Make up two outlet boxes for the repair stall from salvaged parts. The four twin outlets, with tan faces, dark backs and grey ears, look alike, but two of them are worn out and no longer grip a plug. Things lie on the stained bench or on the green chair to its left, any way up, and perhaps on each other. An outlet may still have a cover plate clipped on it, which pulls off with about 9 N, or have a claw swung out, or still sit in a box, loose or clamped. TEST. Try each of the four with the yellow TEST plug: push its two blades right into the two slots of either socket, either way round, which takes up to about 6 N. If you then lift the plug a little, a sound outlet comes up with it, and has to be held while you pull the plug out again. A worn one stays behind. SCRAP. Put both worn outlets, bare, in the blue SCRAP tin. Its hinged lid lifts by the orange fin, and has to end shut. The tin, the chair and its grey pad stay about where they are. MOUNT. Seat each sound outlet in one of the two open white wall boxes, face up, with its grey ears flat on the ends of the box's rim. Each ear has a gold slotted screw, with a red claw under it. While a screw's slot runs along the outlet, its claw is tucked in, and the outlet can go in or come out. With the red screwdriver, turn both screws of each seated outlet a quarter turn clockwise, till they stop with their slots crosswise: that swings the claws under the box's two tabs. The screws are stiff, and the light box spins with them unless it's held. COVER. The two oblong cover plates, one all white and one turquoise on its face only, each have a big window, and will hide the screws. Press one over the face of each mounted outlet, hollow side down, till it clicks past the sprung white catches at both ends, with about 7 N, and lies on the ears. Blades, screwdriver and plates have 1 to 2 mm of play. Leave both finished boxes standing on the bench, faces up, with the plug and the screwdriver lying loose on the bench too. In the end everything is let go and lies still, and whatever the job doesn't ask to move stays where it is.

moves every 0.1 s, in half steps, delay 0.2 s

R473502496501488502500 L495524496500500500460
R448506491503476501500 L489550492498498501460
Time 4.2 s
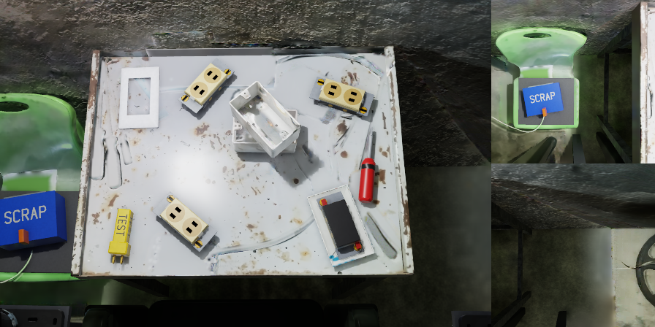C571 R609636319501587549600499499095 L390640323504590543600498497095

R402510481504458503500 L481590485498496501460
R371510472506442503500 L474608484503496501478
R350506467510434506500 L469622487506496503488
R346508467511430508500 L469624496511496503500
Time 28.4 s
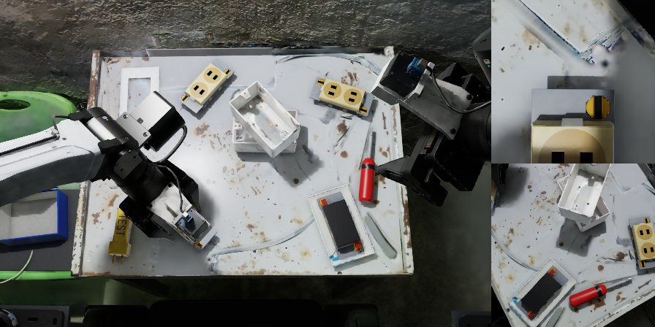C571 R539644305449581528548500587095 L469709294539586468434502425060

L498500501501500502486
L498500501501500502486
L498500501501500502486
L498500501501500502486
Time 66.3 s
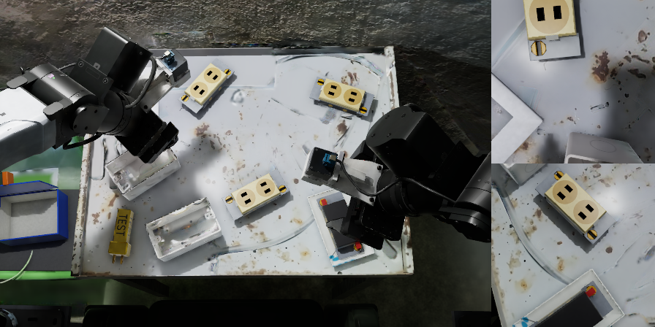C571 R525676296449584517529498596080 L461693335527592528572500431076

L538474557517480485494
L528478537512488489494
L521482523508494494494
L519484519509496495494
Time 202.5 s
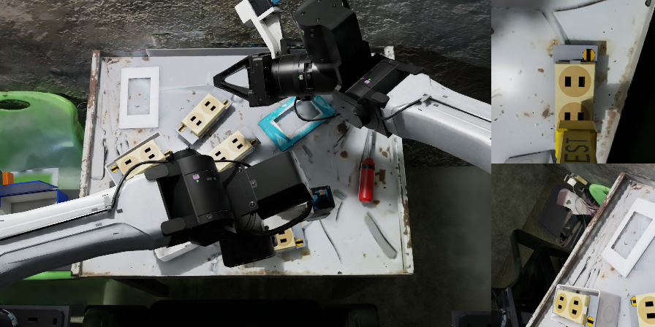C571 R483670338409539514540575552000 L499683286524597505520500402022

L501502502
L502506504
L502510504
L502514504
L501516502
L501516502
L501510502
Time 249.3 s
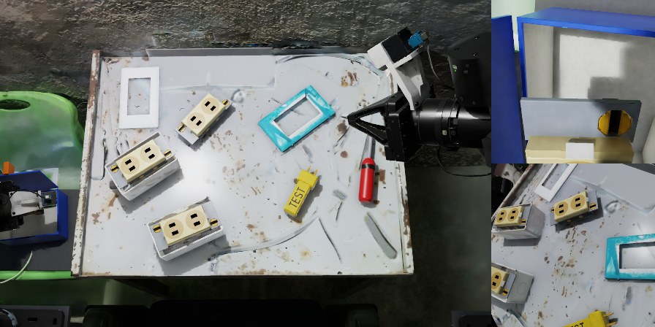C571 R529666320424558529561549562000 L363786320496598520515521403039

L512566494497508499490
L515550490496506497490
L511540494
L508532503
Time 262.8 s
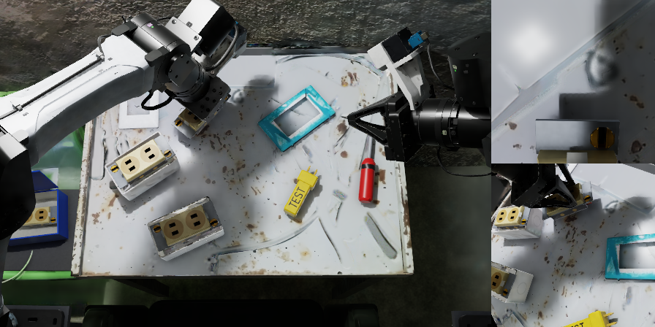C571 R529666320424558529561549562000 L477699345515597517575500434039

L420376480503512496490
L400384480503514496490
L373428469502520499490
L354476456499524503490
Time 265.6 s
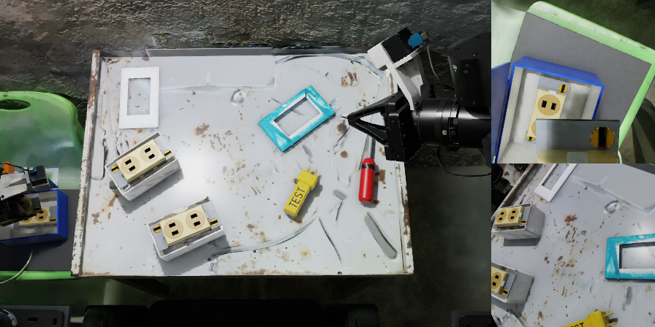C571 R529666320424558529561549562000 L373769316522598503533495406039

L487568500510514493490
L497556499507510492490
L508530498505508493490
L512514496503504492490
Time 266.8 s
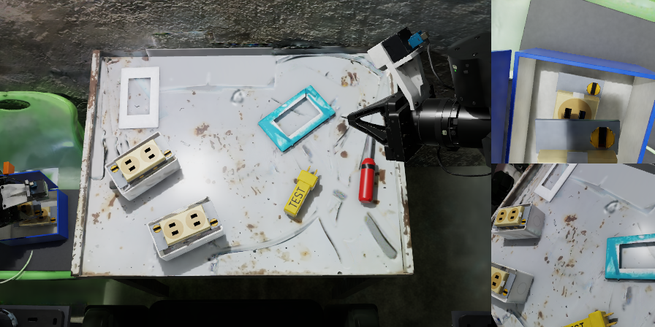C571 R529666320424558529561549562000 L368784318523597508526502403039

L503500494
hold
hold
hold
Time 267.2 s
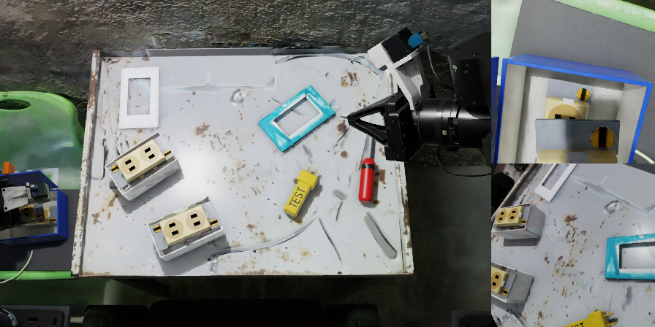C571 R529666320424558529561549562000 L369784317525597507525500403039

hold
L499516498
L501532497
L499532498
L495532507
L489528514505500504490
L486528521507500505490
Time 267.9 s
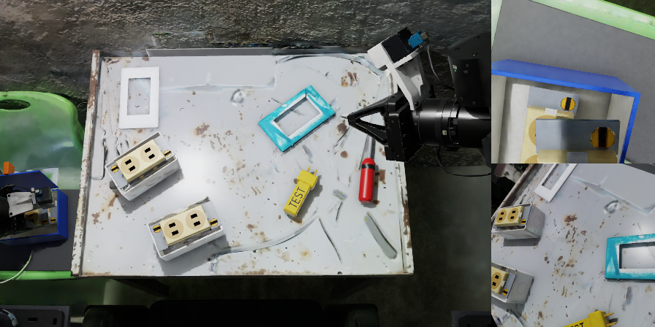C571 R529666320424558529561549562000 L371789314527596504525497403039

L489526517505500504490
L490520512
L491518514
L490516512
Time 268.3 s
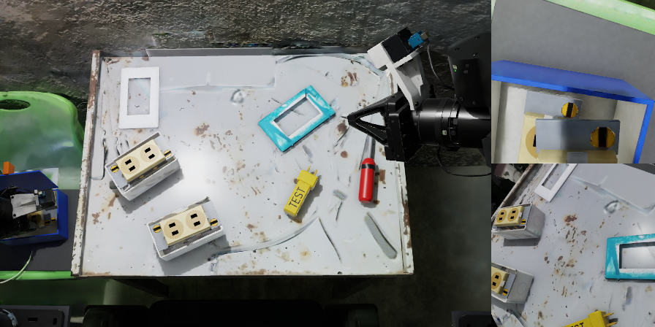C571 R529666320424558529561549562000 L371793315527596505525498403039

L490518512
L492518511
L492512511505500504490
L492506511505500504490
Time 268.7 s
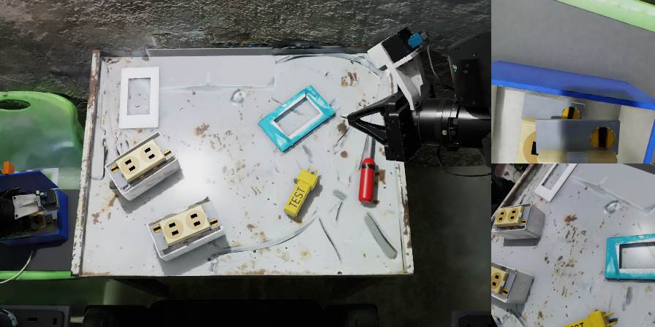C571 R529666320424558529561549562000 L370795315527596505525498403039

L490502512505500504490
L490502512
L492502511
L493502508
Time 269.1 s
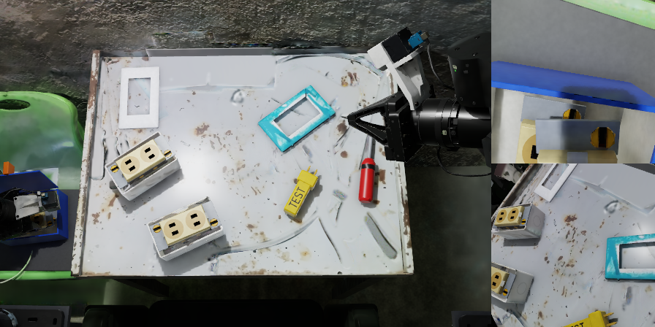C571 R529666320424558529561549562000 L370796315526596505525499403039

L493502508
L496502505
hold
hold
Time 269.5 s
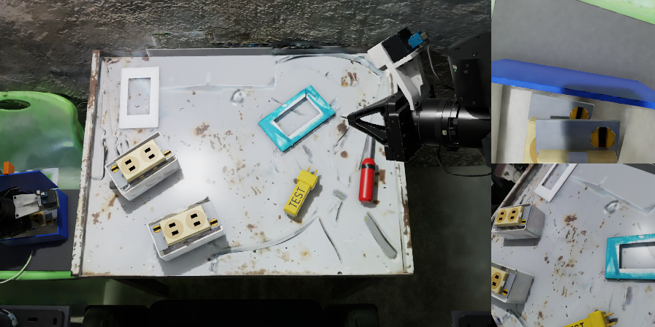C571 R529666320424558529561549562000 L369796316525597507525500403039

hold
hold
L499500498500500500514
L499500498500500500508
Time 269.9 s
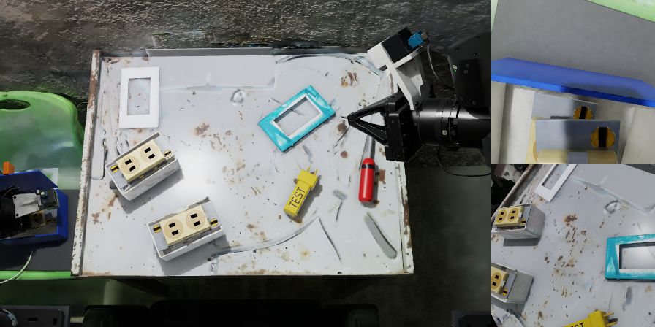C571 R529666320424558529561549562000 L369796316525597507525501403039

hold
hold
hold
hold
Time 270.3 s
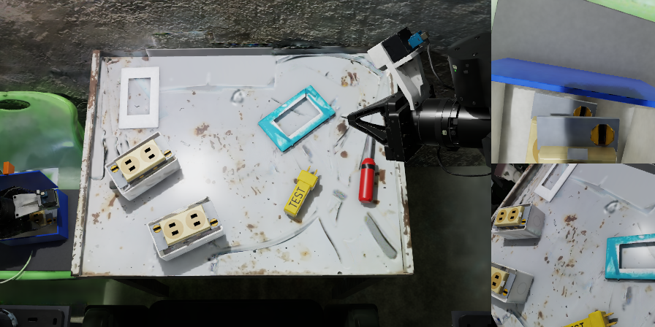C571 R529666320424558529561549562000 L369796316525597507525501403046

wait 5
L500500500500500500493
L502500499500500500493
L502500499500500500486
L502500499500500500487
L502500499498500501488
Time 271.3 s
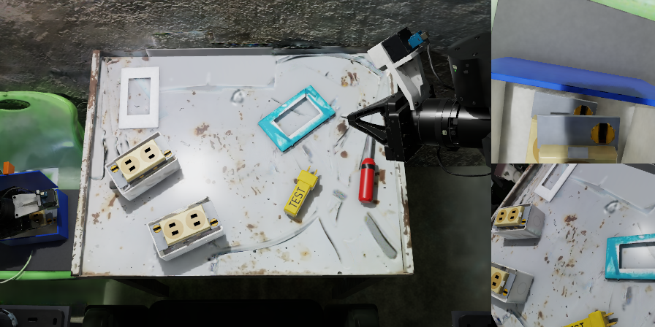C571 R529666320424558529561549562000 L369796316525597507526501403039

L502500499498500501493
L502500499498500501493
L502500499500500500493
hold
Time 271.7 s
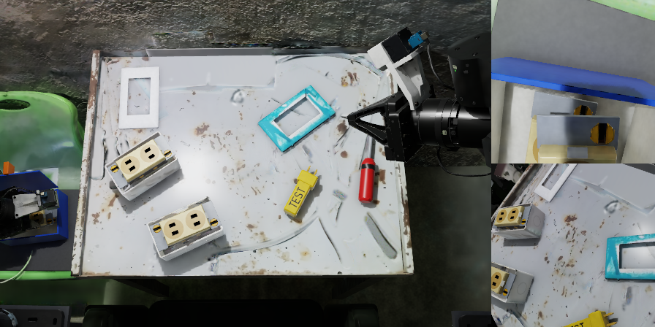C571 R529666320424558529561549562000 L369796316525597507526501403039

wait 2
L501498497504502500490
L503498496510502502490
L501496497517504502490
L499496503520506503490
L497496506521506502490
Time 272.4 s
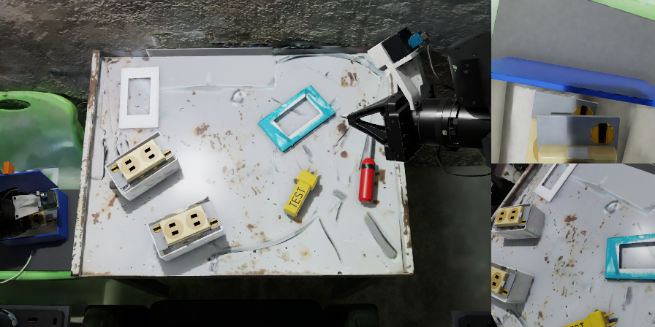C571 R529666320424558529561549562000 L369796316524596511526504403039

L497494508521506502490
L496494513523506501490
L494496519526504502490
L494496519525504501490
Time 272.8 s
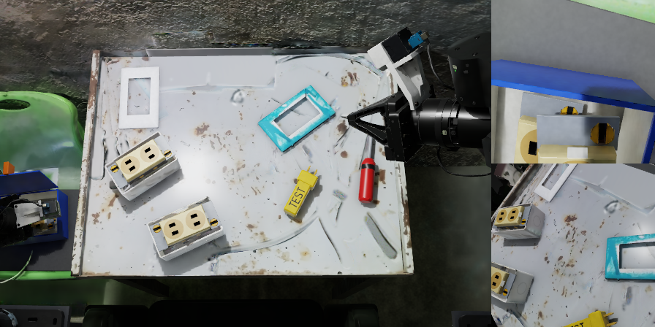C571 R529666320424558529561549562000 L370796313523596516523511403039

L497496520525502501490
L495496521525502501490
L498496521527502500490
L498496521524502499490
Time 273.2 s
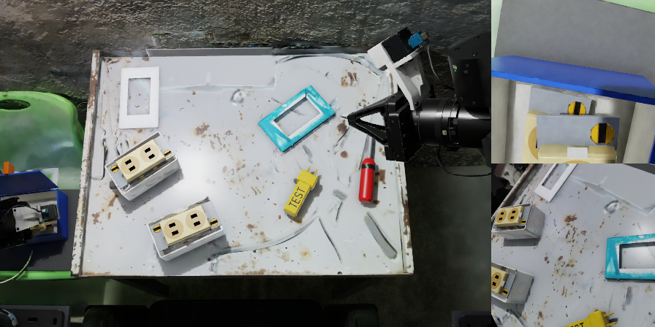C571 R529666320424558529561549562000 L369796314521595524522519404039

L499498523525502501490
L498498530521502501490
L499500532515502499490
L498500535512502498490
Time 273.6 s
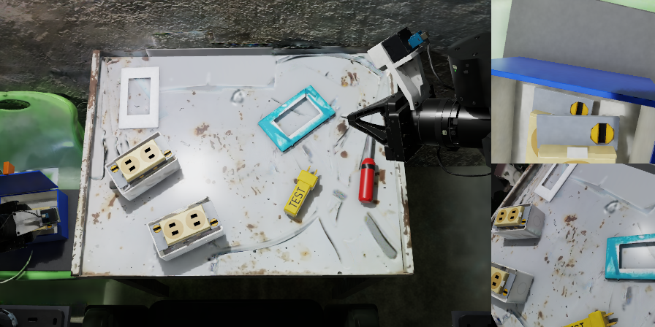C571 R529666320424558529561549562000 L370796314521593530522526406039

L497500538511502499490
L495500539509502500490
L493500544509502500490
L494496541504502500490
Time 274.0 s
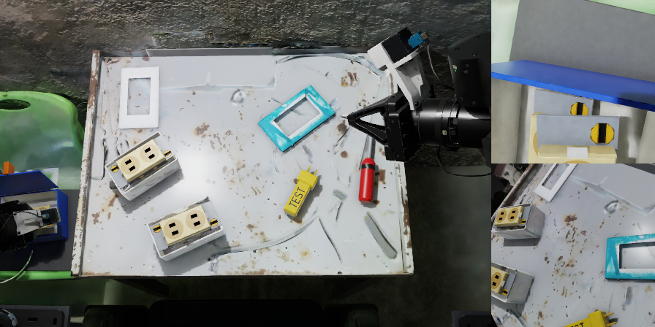C571 R529666320424558529561549562000 L370796315522592531522527406039

L494492541500502500490
L493490535496502500490
L491486527491500500490
L490488516487500500490
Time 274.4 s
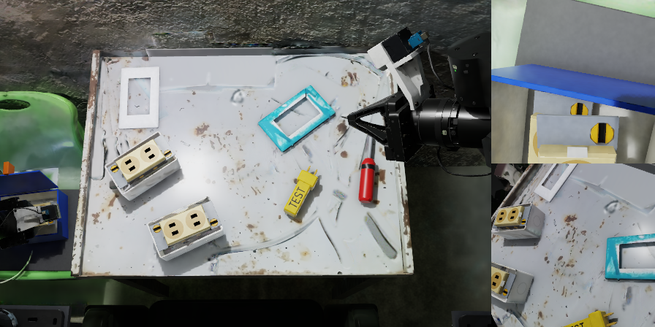C571 R529666320424558529561549562000 L370796317523592530522525406039

L492488511482500500490
L492488506479500499490
L492488502478500500490
L492488497475498499490
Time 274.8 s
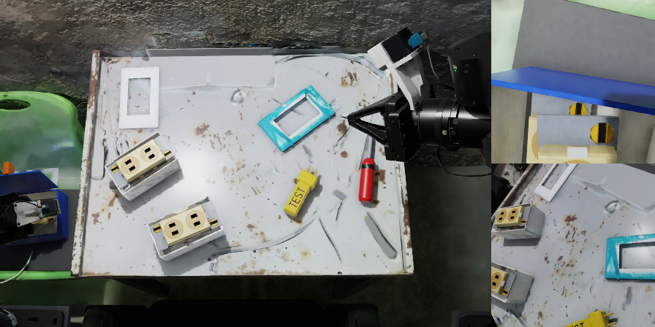C571 R529666320424558529561549562000 L370796318524594523521518404039

L492488493473498500490
L493488490473498500490
L494488488475498499490
L494488489480498501490
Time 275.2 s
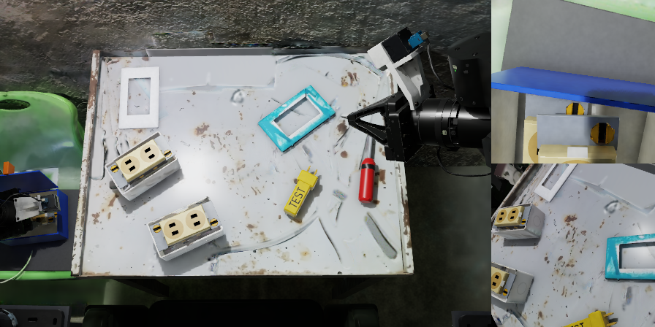C571 R529666320424558529561549562000 L370796317526596514521508403039

L494488489485498501490
L495488491489498501490
L495488496492498502490
L495488498492498502490
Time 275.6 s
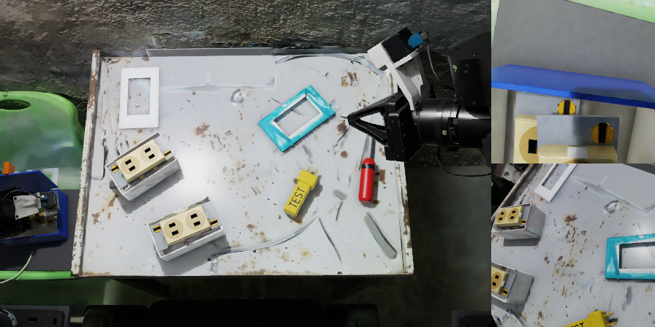C571 R529666320424558529561549562000 L370796316526596509521503402039

L493488499494498501490
L493488504
L494490510
L493490517
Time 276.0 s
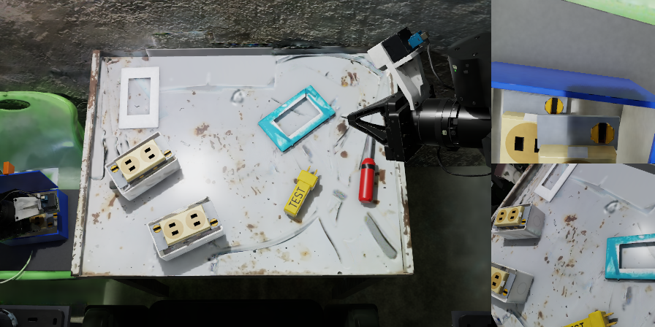C571 R529666320424558529561549562000 L370796314526596504522498402039

L492492520
L495494516
L499498512
L501500506
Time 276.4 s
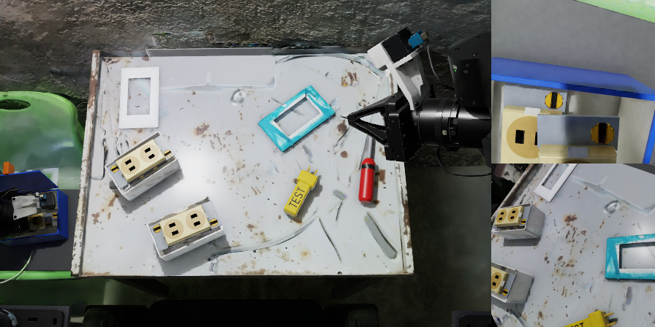C571 R529666320424558529561549562000 L369795315525597504522499403039

L501500506
L501500506
L501500506
L503500505
L502502504
hold
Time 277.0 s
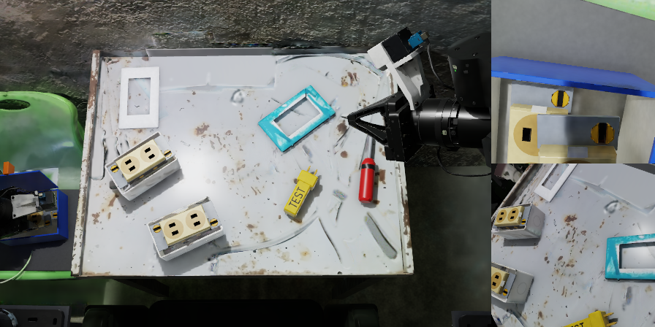C571 R529666320424558529561549562000 L369795315526597505522499403039

hold
hold
hold
hold
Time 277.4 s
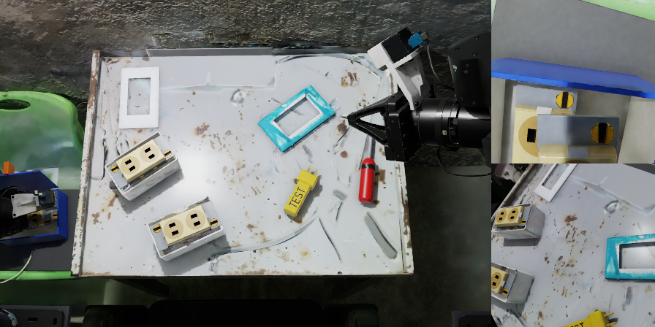C571 R529666320424558529561549562000 L369795316526596506522500403039

hold
L501502497504502500490
L502504495510502502490
L503504492514504502490
L504506491517506502490
L498508496518506504490
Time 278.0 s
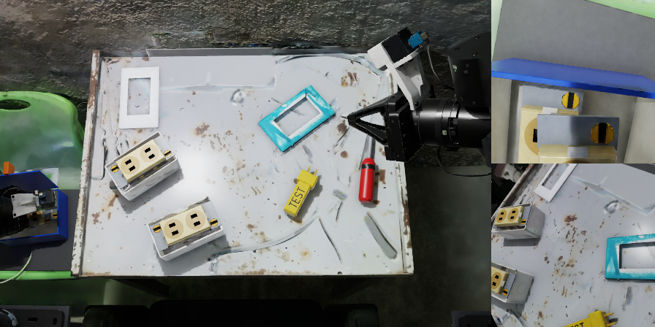C571 R529666320424558529561549562000 L370795316525596509521504402039

L494510501521504505490
L495510498520504503490
L499512494519502502490
L503516489516502501490
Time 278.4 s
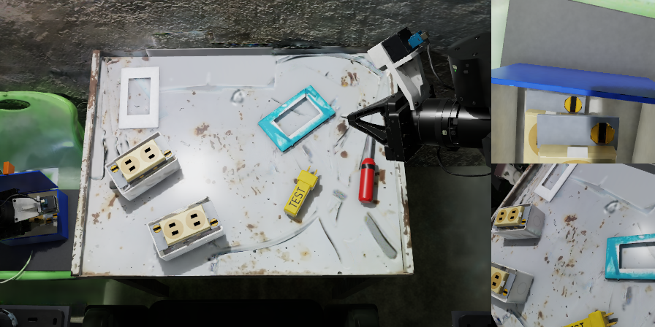C571 R529666320424558529561549562000 L369795317523596518518514403039

L506518486516502501490
L510518484513500500490
L508516485513500500490
L505516488513500500490
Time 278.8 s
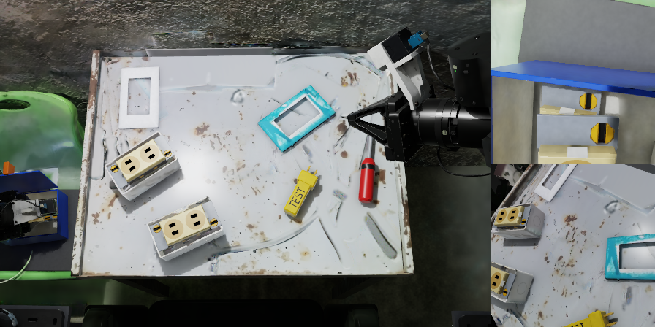C571 R529666320424558529561549562000 L369795318522594526517523404039

L505518493513500500490
L505518497508500498490
L508518498
L507518501
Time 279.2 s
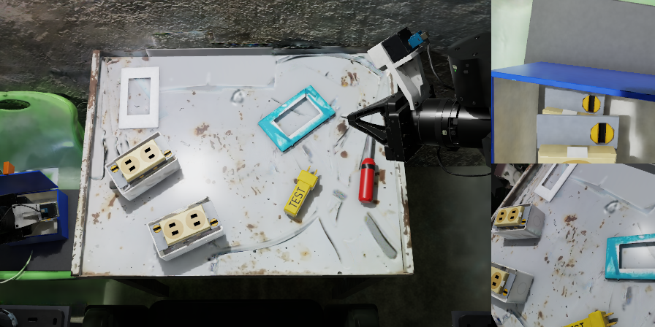C571 R529666320424558529561549562000 L369796319522592532517528406039

L506520503
L504518503496498500490
L504516503493498499490
L504514495488500499490
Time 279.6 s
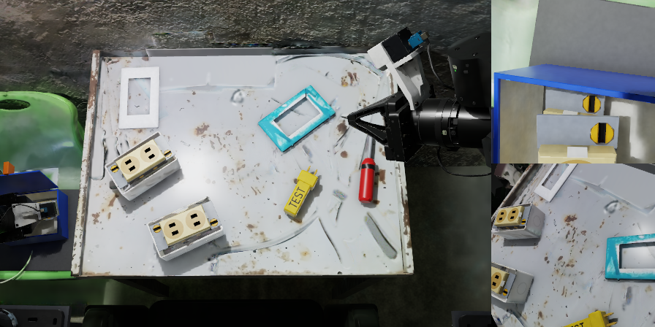C571 R529666320424558529561549562000 L369796319523592532518528406039

L504512491484500499490
L506510486479500499490
L504508482476500501490
L503506480473500500490
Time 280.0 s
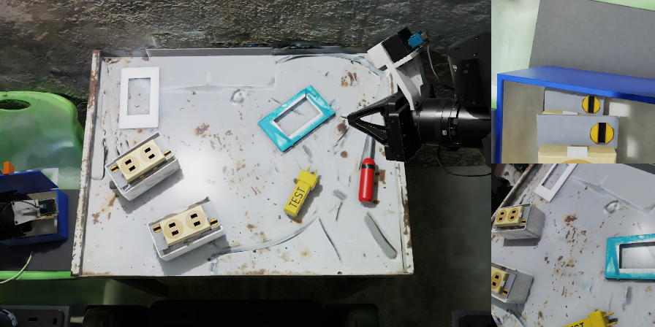C571 R529666320424558529561549562000 L369796320524593528518524405039

L501504477471500501490
L501502472470500499490
L503500467469498500490
L503498462468498499490
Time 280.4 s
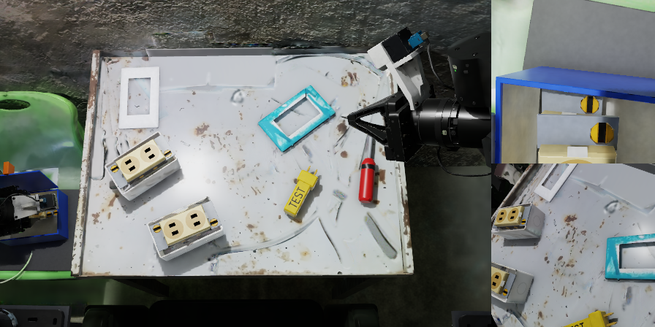C571 R529666320424558529561549562000 L369796321525595520517516403039

L503496462469498500490
L499496471476498501490
L496496479483498502490
L494494485488498504490
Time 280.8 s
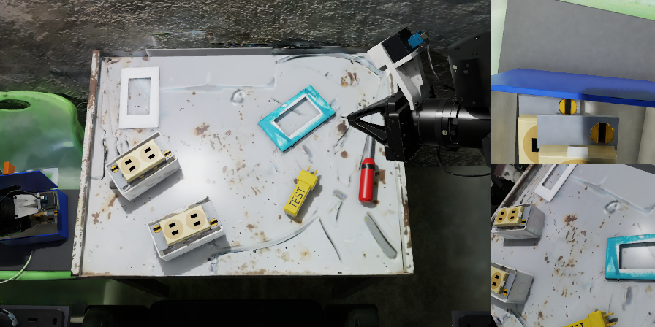C571 R529666320424558529561549562000 L370796317527596510518505402039

L494494489490498503490
L494494492493500504490
L495496494495500503490
L496498497
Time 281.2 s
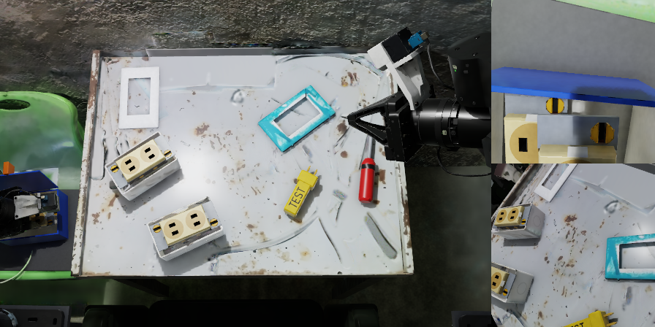C571 R529666320424558529561549562000 L370796316527596506518501402039

hold
hold
hold
hold
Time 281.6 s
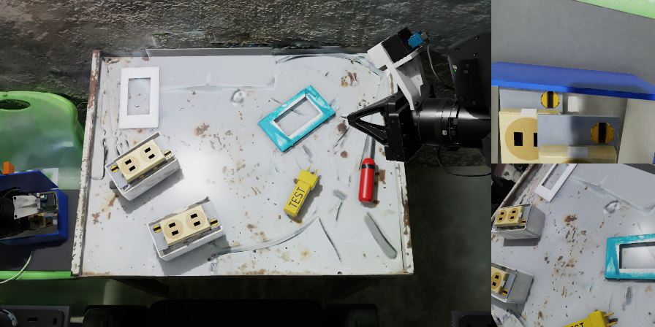C571 R529666320424558529561549562000 L369796315526597505518500402039

hold
L499500498495500498490
L500500496488502499490
L499500494483502498490
L503502487480504497490
L505510479482502496490
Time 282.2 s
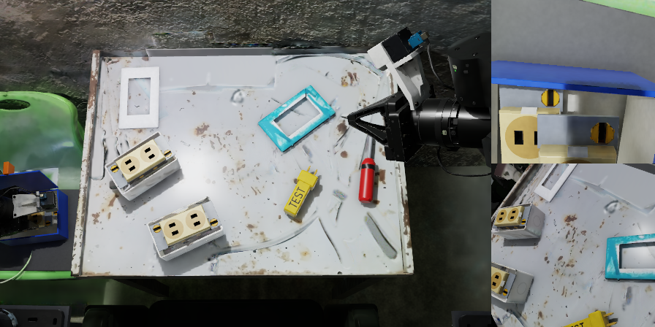C571 R529666320424558529561549562000 L369795316525597502517497402039

L511518469482500496490
L516518465485500497490
L519520463487500496490
L521520462488500495490
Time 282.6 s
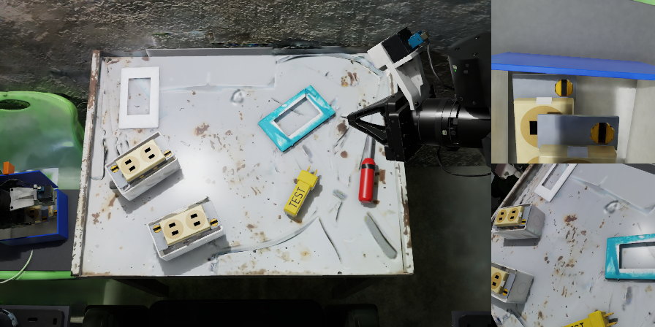C571 R529666320424558529561549562000 L367795318525597498517493402039

L520520465490500494490
L519520468490500494490
L519520468491500496490
L517518471493500495490
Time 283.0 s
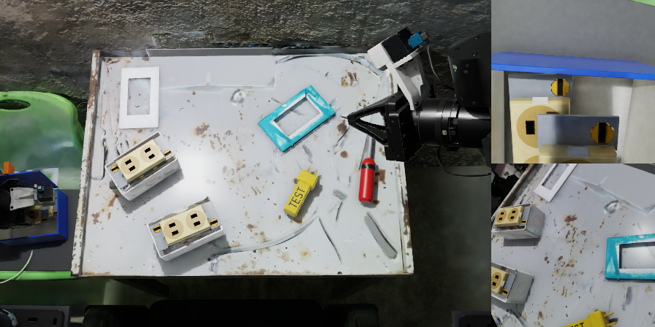C571 R529666320424558529561549562000 L367795317525597496517492402039

L513512477494500497490
L513512477494500497490
L511512478494500497490
L511512478
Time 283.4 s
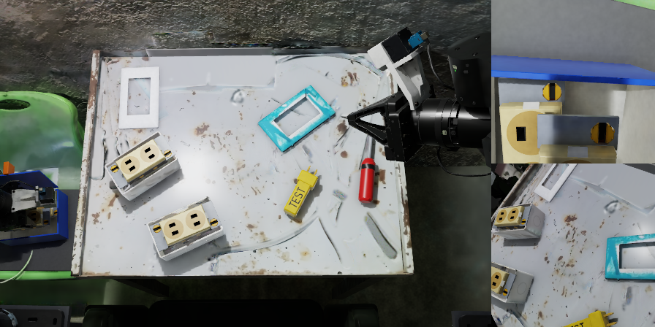C571 R529666320424558529561549562000 L368796317526597495517491402039

L511512478
L511512478
L511512478
L511512478
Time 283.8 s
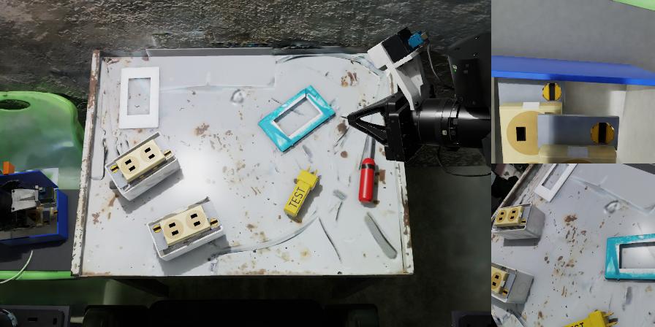C571 R529666320424558529561549562000 L368796317526596495517490402039

L511512478
L511512478
L511512478496500497514
L511512478496500497507
L510510481
L497498504
L495492507
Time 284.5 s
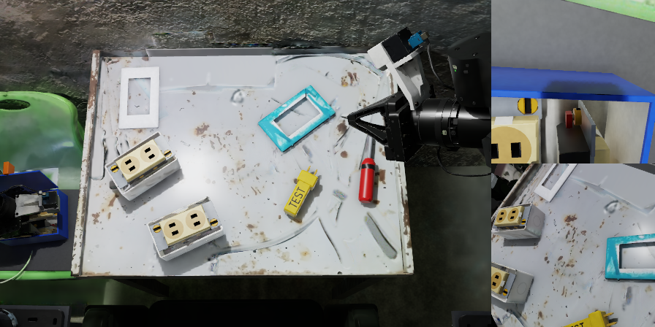C571 R529666320424558529561549562000 L370798313528596492516487402045

L495492507
L495492507
L495492507
L495492507
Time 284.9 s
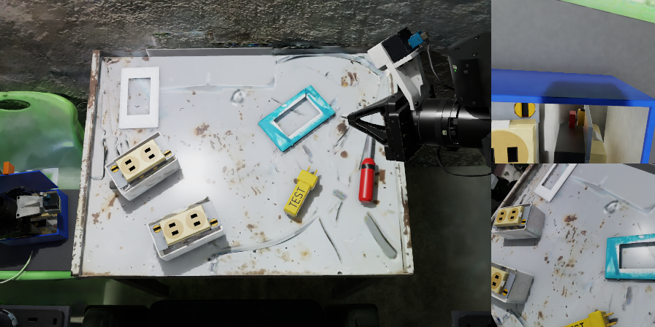C571 R529666320424558529561549562000 L370798313527596492516488402045

L495492507
L495492507
L495494507
L497496506
L497498506
L497498506
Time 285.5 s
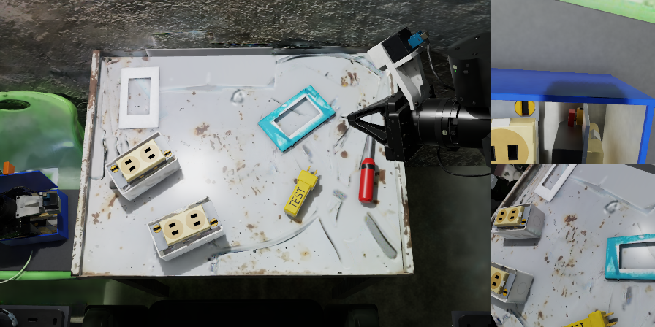C571 R529666320424558529561549562000 L370798313527596492516487402045

L497498506
L497498506
L497498506
L497500506
L497500506
L497500506
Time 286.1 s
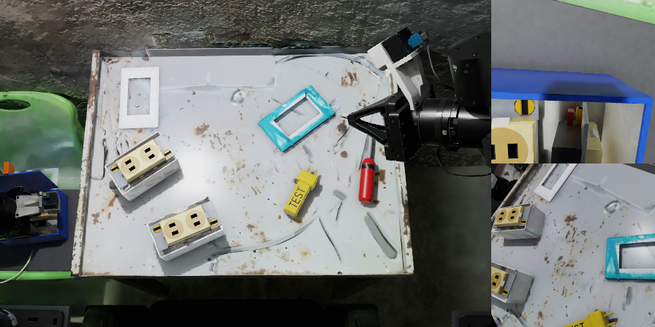C571 R529666320424558529561549562000 L370797313528596492516487402045

L497500506
L498482505
L499462503500500500500
L499440503502494499500
L498432501502486499500
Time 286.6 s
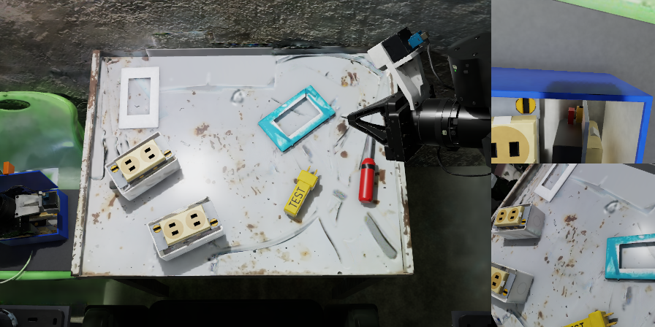C571 R529666320424558529561549562000 L370795313527596492516487402045

L500434496505470497500
L501438493509456495500
L498442492512444494493
L493442504517438494493
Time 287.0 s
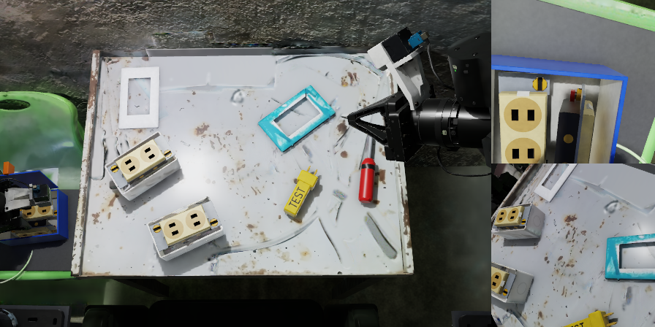C571 R529666320424558529561549562000 L370783313527596495525488404045

L488444520522436495492
L486442530525432496495
L485448537525432496500
L484450542525430496500
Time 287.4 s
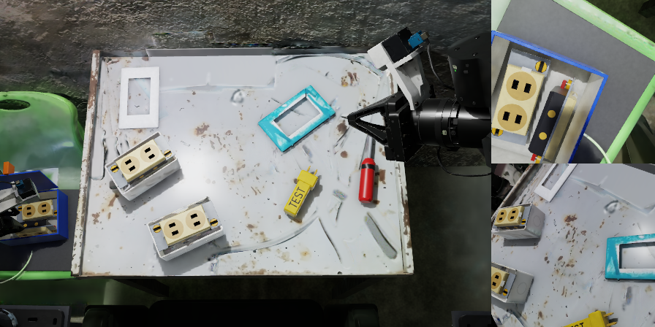C571 R529666320424558529561549562000 L369773310528596509552492415034

L484458551527430495500
L483462554527430495500
L479466560527432495500
L478470566525434496500
